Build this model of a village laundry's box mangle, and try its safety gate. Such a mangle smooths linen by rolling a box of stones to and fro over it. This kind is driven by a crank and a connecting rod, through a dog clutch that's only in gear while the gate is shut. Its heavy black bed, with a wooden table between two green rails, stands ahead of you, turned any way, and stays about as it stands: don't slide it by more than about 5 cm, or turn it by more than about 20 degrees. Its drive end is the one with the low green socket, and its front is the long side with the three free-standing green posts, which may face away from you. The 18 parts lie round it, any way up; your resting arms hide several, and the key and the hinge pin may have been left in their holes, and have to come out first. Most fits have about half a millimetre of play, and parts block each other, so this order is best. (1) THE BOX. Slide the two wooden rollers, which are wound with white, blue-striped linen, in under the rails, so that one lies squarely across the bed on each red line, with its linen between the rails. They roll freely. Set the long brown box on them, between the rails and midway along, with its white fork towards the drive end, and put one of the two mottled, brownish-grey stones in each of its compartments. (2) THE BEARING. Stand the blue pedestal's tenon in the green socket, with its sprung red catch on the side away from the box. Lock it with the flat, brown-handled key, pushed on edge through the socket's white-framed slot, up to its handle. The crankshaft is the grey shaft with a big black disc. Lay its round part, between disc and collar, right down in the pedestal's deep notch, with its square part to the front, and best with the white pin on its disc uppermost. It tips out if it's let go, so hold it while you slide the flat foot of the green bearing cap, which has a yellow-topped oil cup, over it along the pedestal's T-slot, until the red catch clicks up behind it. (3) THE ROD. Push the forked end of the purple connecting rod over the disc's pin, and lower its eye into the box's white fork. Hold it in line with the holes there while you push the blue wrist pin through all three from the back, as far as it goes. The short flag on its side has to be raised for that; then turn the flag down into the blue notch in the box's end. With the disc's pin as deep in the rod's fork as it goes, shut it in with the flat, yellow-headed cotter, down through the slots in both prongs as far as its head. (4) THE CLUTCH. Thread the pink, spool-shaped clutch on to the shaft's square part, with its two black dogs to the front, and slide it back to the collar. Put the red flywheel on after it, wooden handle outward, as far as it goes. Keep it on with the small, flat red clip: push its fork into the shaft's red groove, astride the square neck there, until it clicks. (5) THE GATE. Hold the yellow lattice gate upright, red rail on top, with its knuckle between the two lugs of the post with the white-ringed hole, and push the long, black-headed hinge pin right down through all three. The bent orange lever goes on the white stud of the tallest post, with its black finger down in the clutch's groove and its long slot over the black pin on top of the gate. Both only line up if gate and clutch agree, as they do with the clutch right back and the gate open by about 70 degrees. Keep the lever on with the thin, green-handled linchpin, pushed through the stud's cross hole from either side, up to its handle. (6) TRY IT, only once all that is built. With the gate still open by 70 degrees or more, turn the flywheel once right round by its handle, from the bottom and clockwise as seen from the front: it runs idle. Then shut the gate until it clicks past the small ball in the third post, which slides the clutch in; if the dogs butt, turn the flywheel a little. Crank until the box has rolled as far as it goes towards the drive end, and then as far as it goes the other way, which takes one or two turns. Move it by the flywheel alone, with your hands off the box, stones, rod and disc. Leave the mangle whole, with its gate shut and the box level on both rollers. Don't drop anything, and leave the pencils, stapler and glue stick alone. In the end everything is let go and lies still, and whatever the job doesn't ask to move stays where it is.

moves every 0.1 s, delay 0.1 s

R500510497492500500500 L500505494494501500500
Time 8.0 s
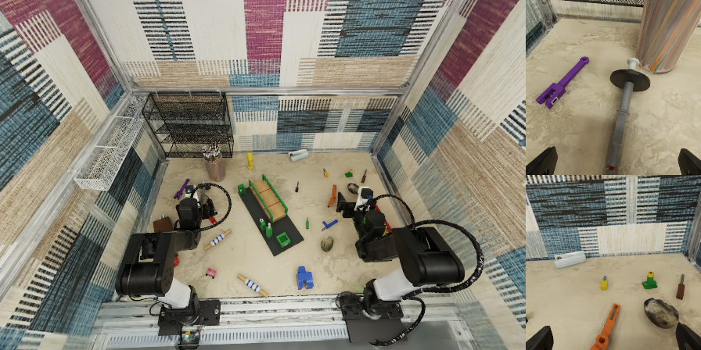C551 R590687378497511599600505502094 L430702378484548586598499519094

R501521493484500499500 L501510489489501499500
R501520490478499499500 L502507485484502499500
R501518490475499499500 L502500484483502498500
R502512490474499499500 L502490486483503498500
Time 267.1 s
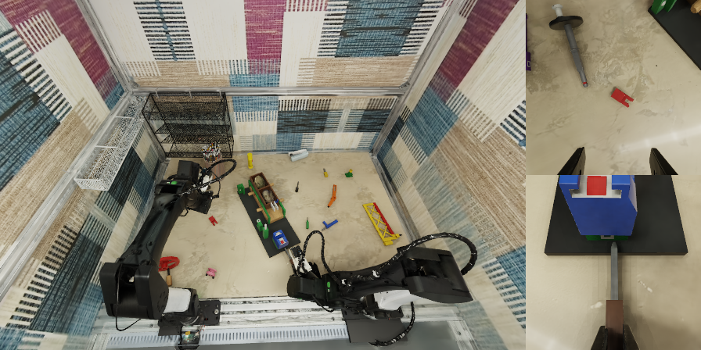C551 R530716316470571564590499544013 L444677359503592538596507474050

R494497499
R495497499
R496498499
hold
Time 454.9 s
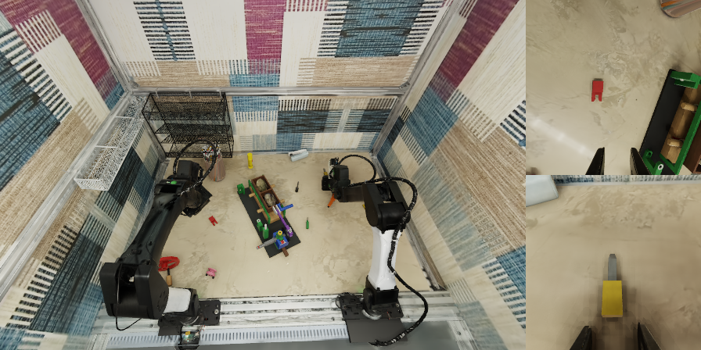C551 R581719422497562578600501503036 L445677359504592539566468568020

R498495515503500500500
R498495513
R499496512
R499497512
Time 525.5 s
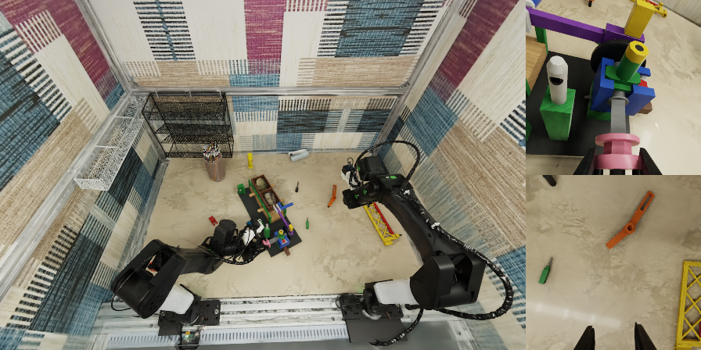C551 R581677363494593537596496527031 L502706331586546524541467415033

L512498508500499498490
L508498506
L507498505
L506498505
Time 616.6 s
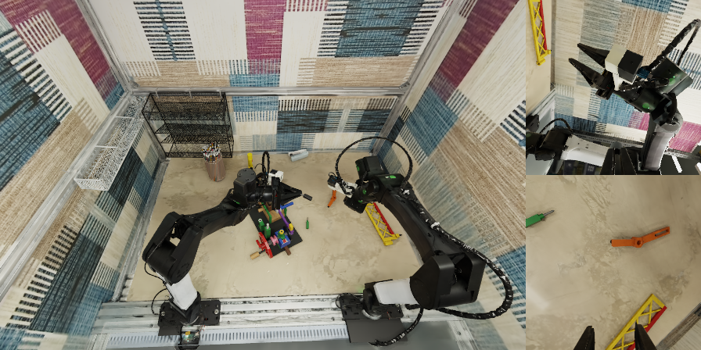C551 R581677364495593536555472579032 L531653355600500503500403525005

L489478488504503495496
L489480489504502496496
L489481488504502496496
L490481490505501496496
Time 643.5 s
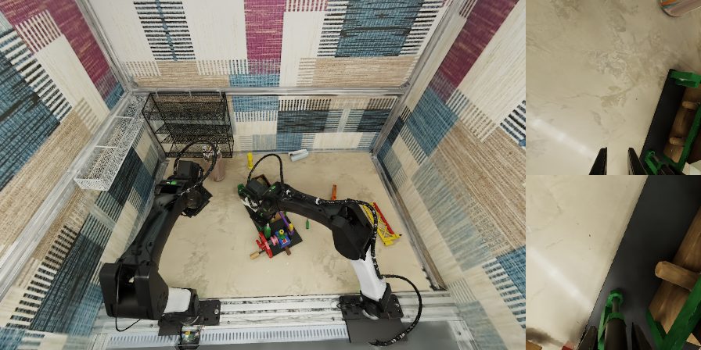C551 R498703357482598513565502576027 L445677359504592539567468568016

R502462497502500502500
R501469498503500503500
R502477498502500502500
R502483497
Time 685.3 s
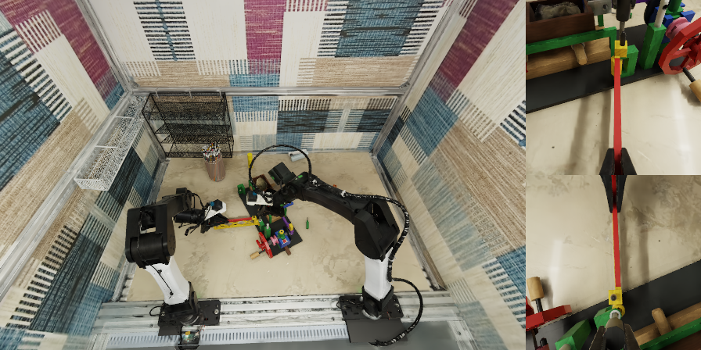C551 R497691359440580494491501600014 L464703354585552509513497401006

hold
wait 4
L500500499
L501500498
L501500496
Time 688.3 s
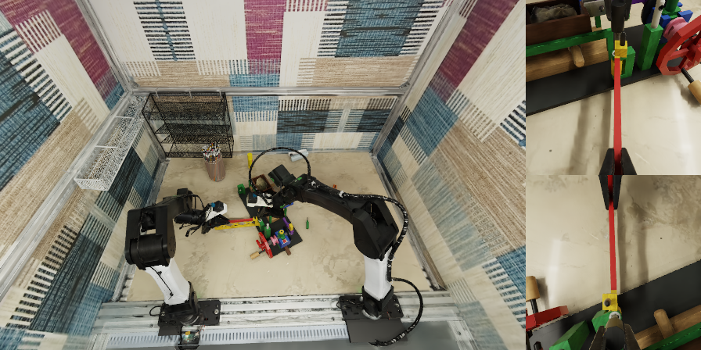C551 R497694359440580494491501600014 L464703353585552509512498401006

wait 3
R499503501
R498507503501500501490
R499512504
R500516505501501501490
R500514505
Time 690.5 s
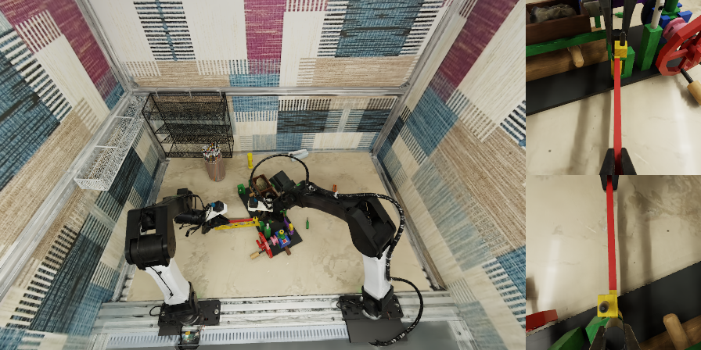C551 R497701359439579494491501600014 L464703353585552509512498401006

R501507502
R501506502
R501504502
R502502502
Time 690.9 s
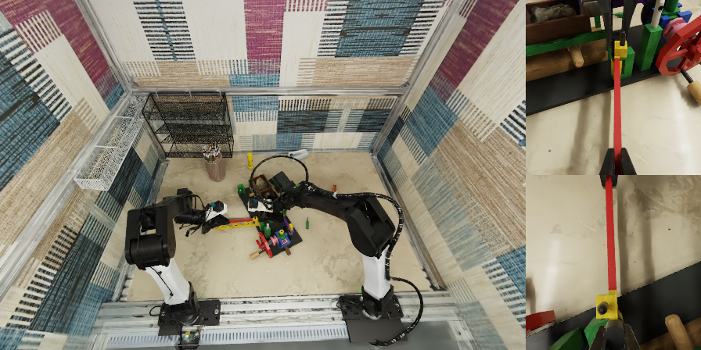C551 R497702359439579494491501600014 L464703353585552509512498401006

R502502502
R502502501
R501502501
R502502502
R501502501
R501502501
R501502501
R501502501
R501502501
R501502501
R501502501
R501502501500500499514
R501502501500500499514
R501502501500500499512
R502495498
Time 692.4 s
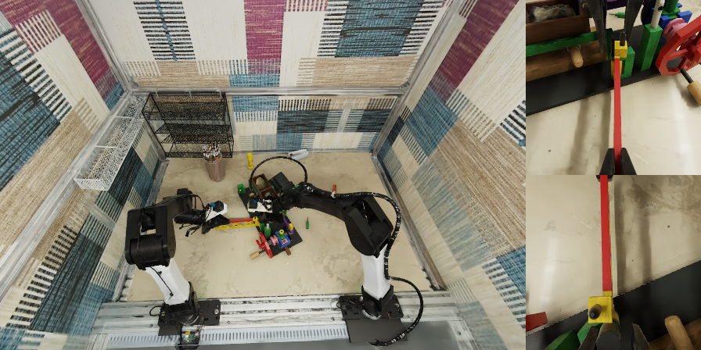C551 R496704360439579496491499600026 L464703353585552509512498401005

R503495496
R503496496
R508488493497500499500
R513480490496499499500
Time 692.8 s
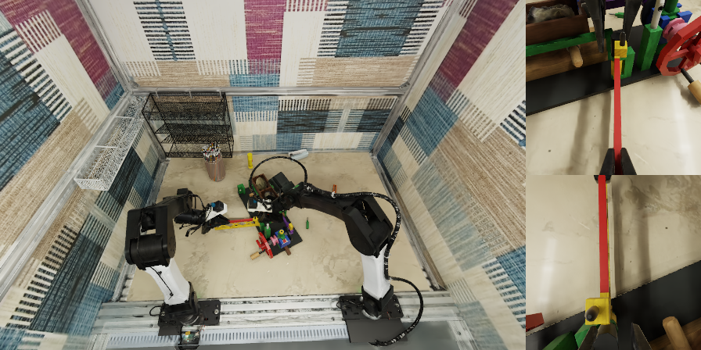C551 R497704360440580495491499600026 L465703353585552509512498401005

R514470493498499500500
R513461498500500502500
R507463503502500504500
R501466504504500505500
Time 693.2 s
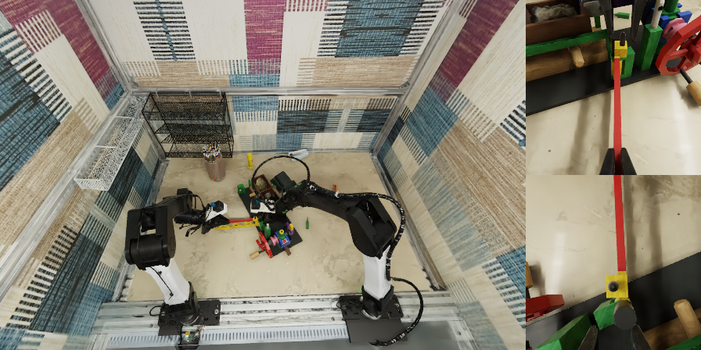C551 R501703357443582491492505600026 L465703353585552509512498401005

R496471503504499506500
R495475502504498506500
R494475503504499506500
R493474503505498506500
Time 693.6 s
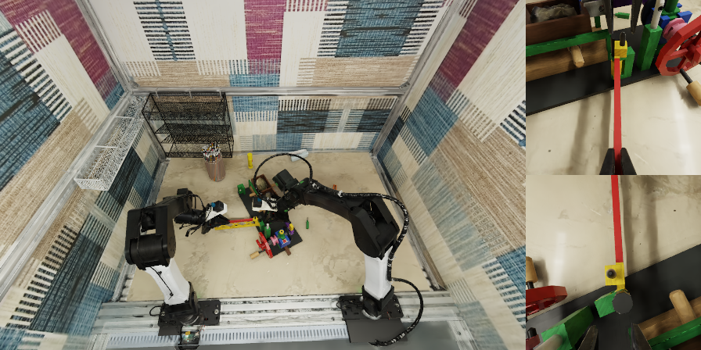C551 R502701358444582491492505600026 L465703353585552509512498401005

R493476503505498506500
R494482502503499505500
R497491500501499503500
R498500500
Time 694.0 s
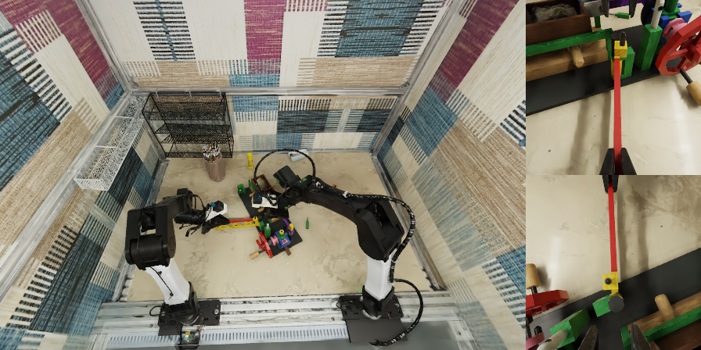C551 R501694359440580495491500600026 L465703353585552509512498401005

R499502500
R499503500
R499503500
R499503501
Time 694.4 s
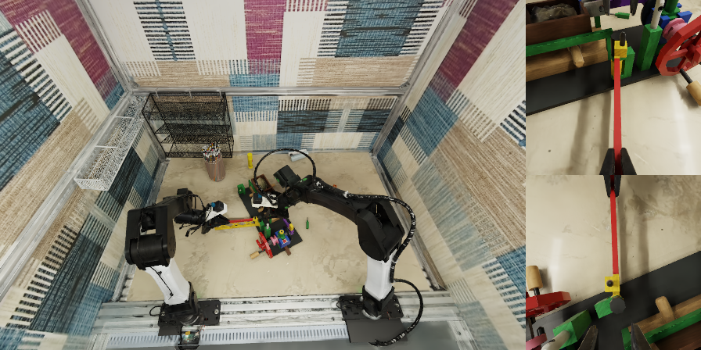C551 R501694359439579494491500600026 L465703353585552509512498401005

R500503501
R500503501
R500503501
R499503500
R500503500
R500503500 L500501500499499500514
R501503500 L500501500499500500514
R500503500 L500501501500499500512
R500503500 L499501506504499500500
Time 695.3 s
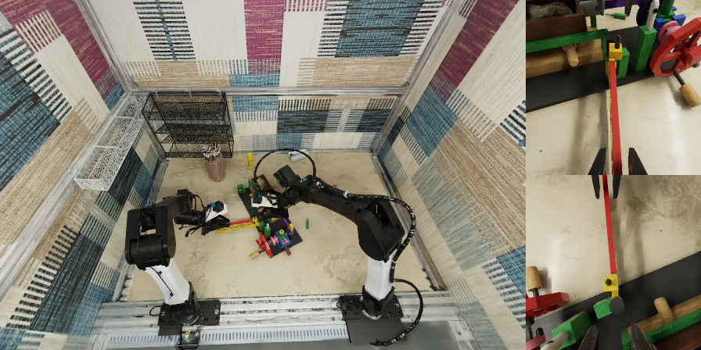C551 R501694359439579494491500600026 L465703351585551507512493401018

R500503500 L498501508505499501500
L499501508505500501500
L494493502503501500500
L488485495500502500500
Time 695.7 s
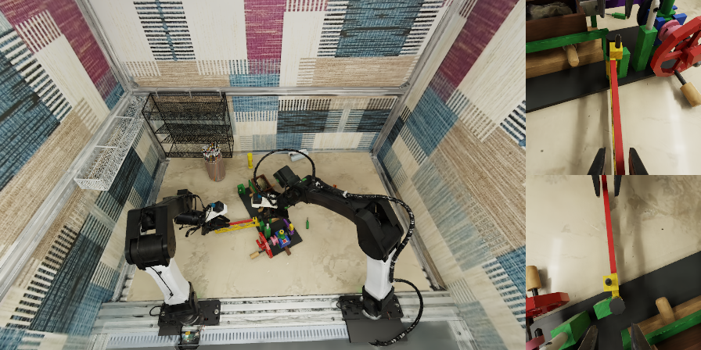C551 R501695359440580494491501600026 L465703352585552508512495401018

L483478498500500500500
L480475503502499501500
L487481502
L493487500
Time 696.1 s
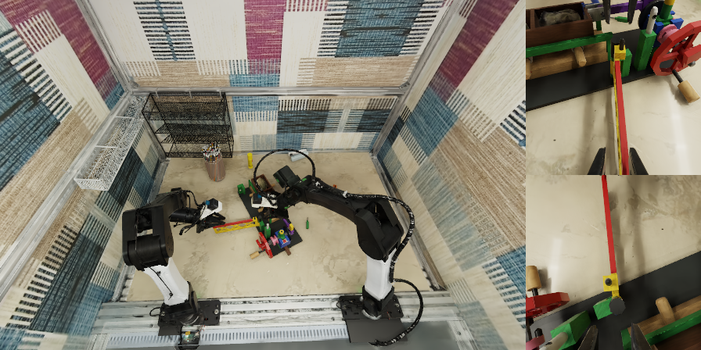C551 R501695359440580494491501600026 L460698353585551509513496401018

L497492498
L497493499
L497493500
L497494501
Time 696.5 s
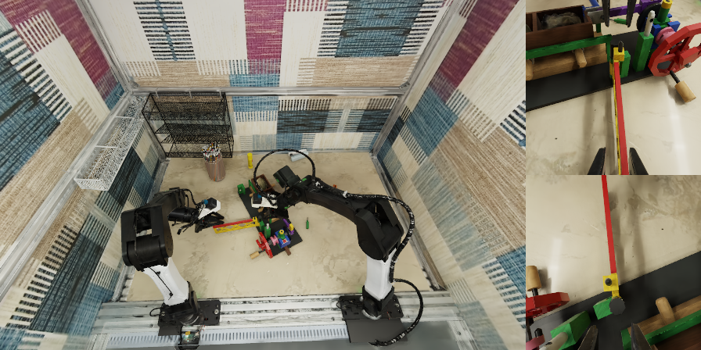C551 R501695359440580494491501600026 L460697352586551508512495401018

L497495501
L497497500
L498499500
hold
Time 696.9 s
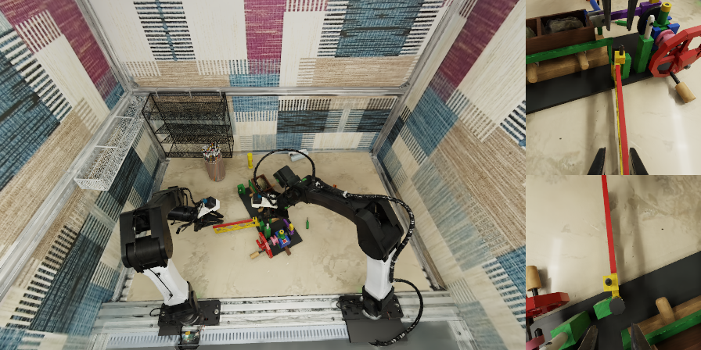C551 R501695359440580494491501600026 L459696352585551509512497401018

hold
hold
hold
R507496503497507497500 L497492495497499505500
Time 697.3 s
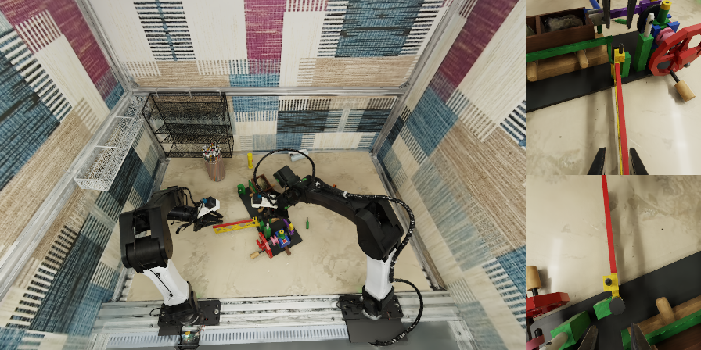C551 R501695359440580494491501600026 L459696352585552509512497401018

R514493507494514494500 L494484491493498510500
R520488510492520492500 L491471487492496515500
R525484513491524490500 L490464485491495517500
R522486509493520492500 L493475486491495513500
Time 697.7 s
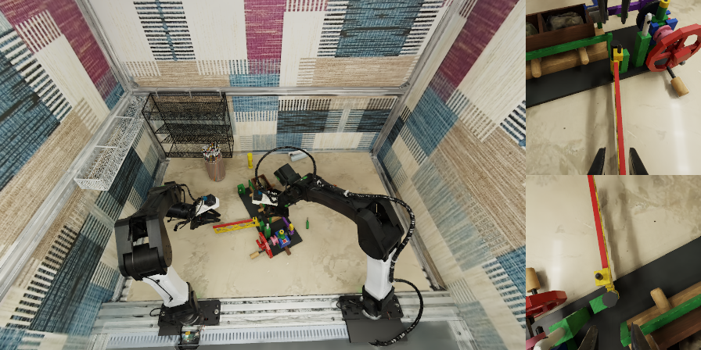C551 R504693361443582497504506600026 L456687351578562511515498401018

R522483507495519493500 L492477484491494513500
R523481506495519493500 L491477482491493514500
R522478506496518494500 L492476484493493514500
R525471510497521495500 L490469484497492516500
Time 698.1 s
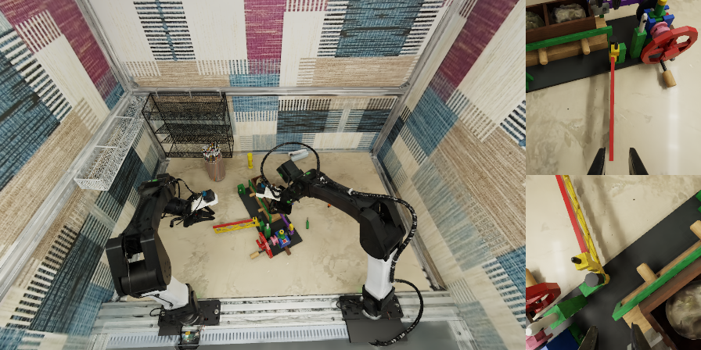C551 R508691364448586501521512597026 L453677347567573513521498402018

R528469511497524494500 L489469483498490518500
R531470511497526494500 L486475487498487520500
R532471512498528494500 L484480492499485520500
R533477511498528495500 L482493502499482519500
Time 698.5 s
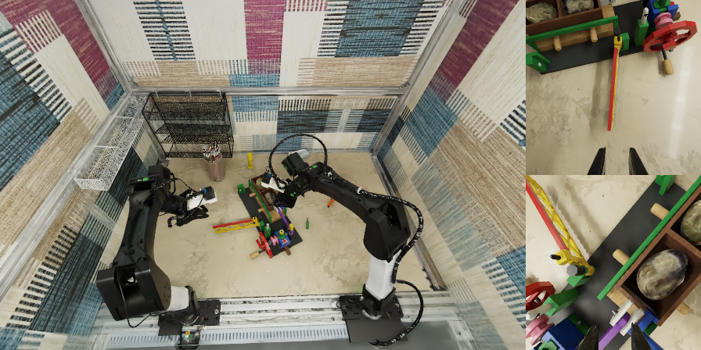C551 R515685369453588509542513590026 L450666343551583521529506405018

R532481512498529495500 L480503512499480519500
R532486513498529496500 L481511523501479518500
R532490513499529496500 L481514533504478518500
R532494513500530497500 L483517539506478517500
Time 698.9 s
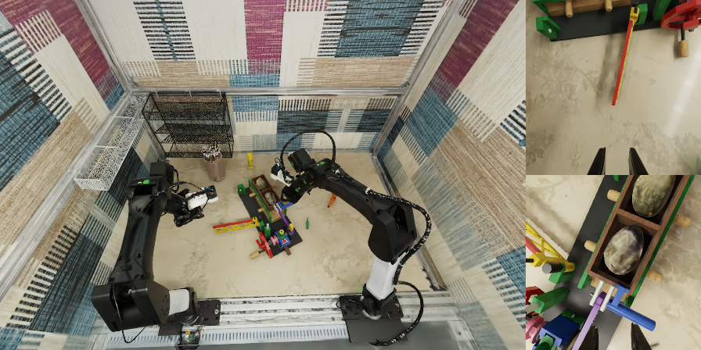C551 R522683372460590517562513577026 L446666343534591524540509409018

R533498512500530497500 L484520541507477516500
R534503510500530497500 L488522540507478514500
R534506511501530498500 L490523540508478512500
R534506511502530498500 L495522534506483509500
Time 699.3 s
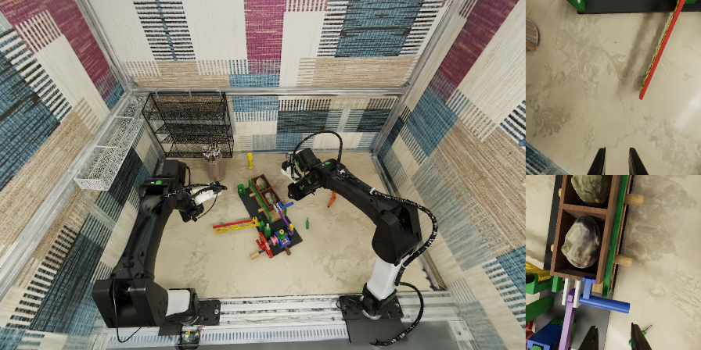C551 R531685375470592524582513555026 L444672351513594532554521418018

R534504512503530498500 L498520529506486507500
R533502512504530499500 L499513523505491504500
R534502511504530499500 L499509518504493503500
R535503509505530499500 L499506515504495501500
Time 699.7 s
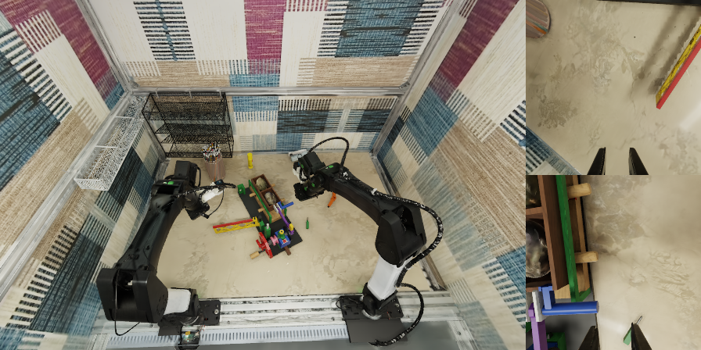C551 R540690377478593530594512531026 L443675355504594535560526424018

R535502509505530499500 L500506513503497501500
R536502508506530499500 L501506512503498500500
R536501508507530499500 L501507511503498500500
R537501507507530499500 L501506510
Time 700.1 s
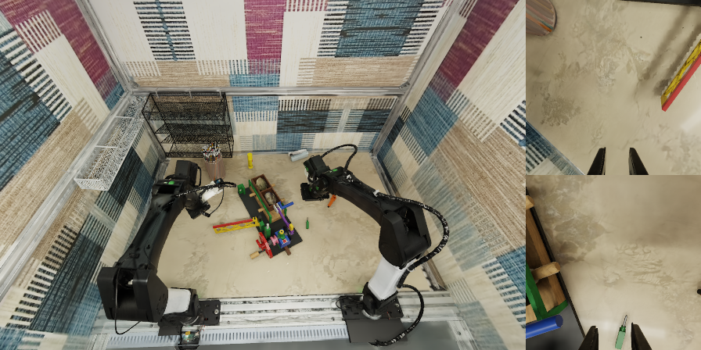C551 R549694378488593535599510505026 L443676357503593537561527425018

R537501506508530499500 L501504507
R536501506508531500500 L501500505
R537501505509531500500 L500499502
R537502505510530500500
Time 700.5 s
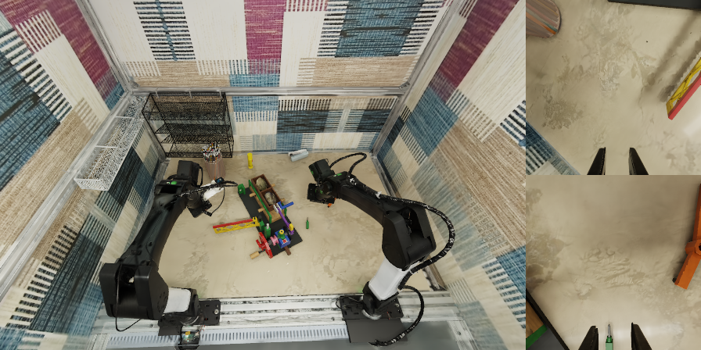C551 R557697379498592539597511479026 L443677359503592539562529427018

R537503505511530499500
R534505504511528499500
R530504504511525499500
R527503503510521499500
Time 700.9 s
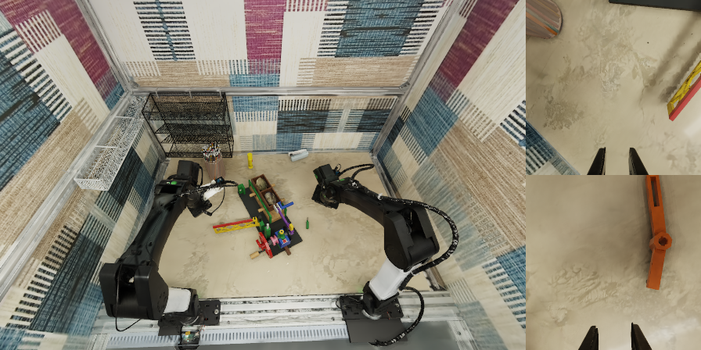C551 R565703378508590542589512457026 L443677359503592539562529427018

R522498503509516499500
R518497502507512498500
R516497500506509497500
R515498497504507497500
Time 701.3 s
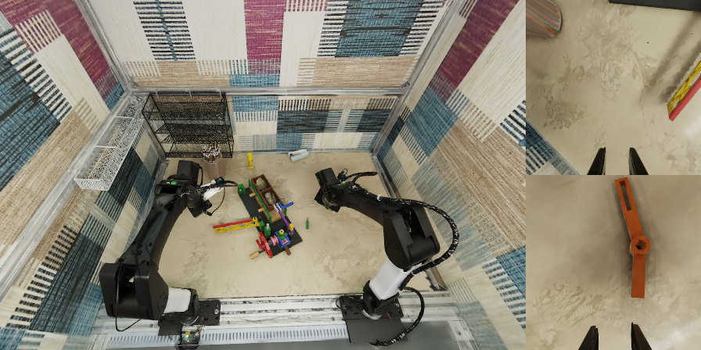C551 R569705379512589544584515448026 L443677359503592539562529427018

R516500496503506497500
R515500496503506496500
R515500496503506496500
R514499496503506496500
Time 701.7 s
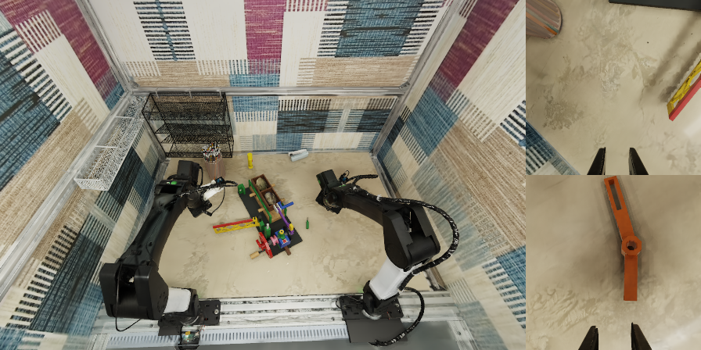C551 R570707378514589544583514445026 L443677359503592538562529427018

R512498496503505496500
R512496497503504497500
R511495498503504497500
R511495498503504497500
